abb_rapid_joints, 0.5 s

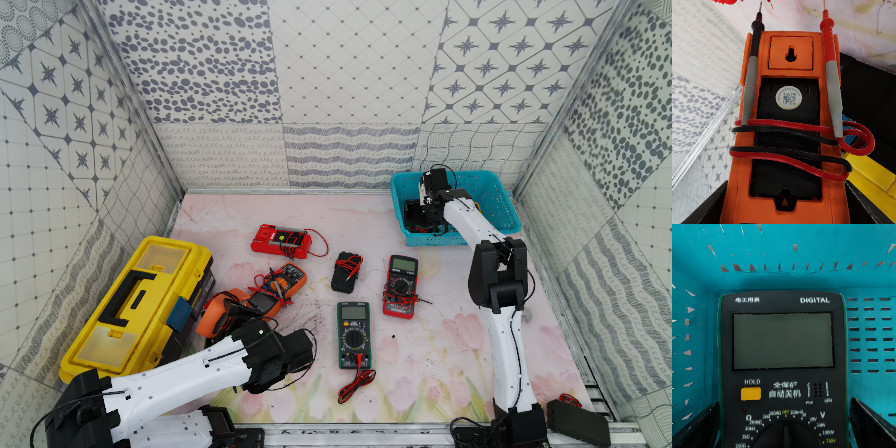R joints 9 146 129 -43 4 4, 608 -228 34, 49 1 -87, 4 -100 1, 92. L joints -57 67 45 -85 -71 33, 205 291 193, 72 60 -34, -66 47 -58, 76. Camera -104 56 889, 63 -1 -78, -1 -100 1
T_ROB_R: MoveAbsJ [8.9,145.5,128.6,-42.9,3.7,4.3], vmax, fine, tool0;
T_ROB_R: g_MoveTo 92.3;
T_ROB_L: MoveAbsJ [-57.0,67.1,44.6,-85.3,-71.1,32.8], vmax, fine, tool0;
T_ROB_L: g_MoveTo 76.4;

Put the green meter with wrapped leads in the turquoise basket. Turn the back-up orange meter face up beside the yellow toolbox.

T_ROB_R: MoveAbsJ [8.9,145.8,144.1,-57.7,2.9,4.2], vmax, fine, tool0;
T_ROB_R: g_MoveTo 92.6;
T_ROB_L: MoveAbsJ [-55.7,72.2,41.8,-83.1,-79.3,44.4], vmax, fine, tool0;
T_ROB_L: g_MoveTo 35.0;
